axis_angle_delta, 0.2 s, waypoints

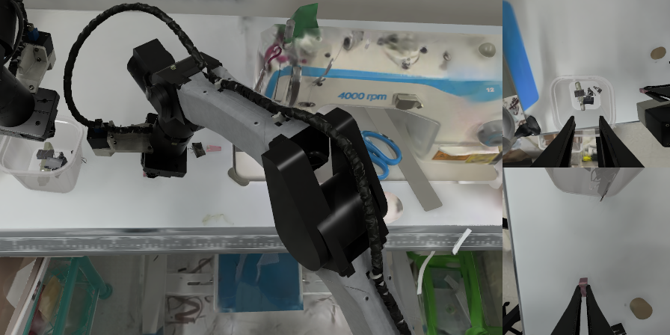R 396 93 21, -1 34 -94, 100 3 0, 9. L 405 249 124, 29 -2 -96, -18 -98 -4, 34. Camera 5 2 691, 51 -10 -86, -4 -100 9

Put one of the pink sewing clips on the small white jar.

right position: 0.2 -1.3 7.9; rotation: 0.57 -0.80 -0.19 7.9; gripper: 0.1
left position: 0.0 0.0 0.0; gripper: 3.3
